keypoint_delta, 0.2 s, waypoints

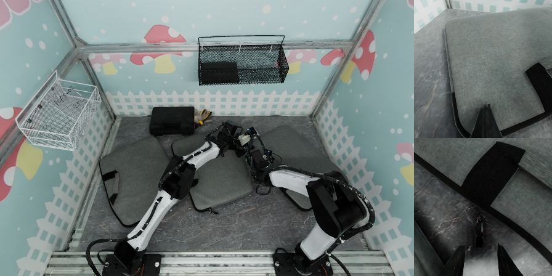R 242 860 468, 19 86 48, 94 -1 -35, 34. L 217 843 618, 84 50 21, 24 -1 -97, 0. Camera 886, 0 78 63, 100 0 0

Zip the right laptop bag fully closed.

R499506505500496507507497501 L499524497493510499492512498
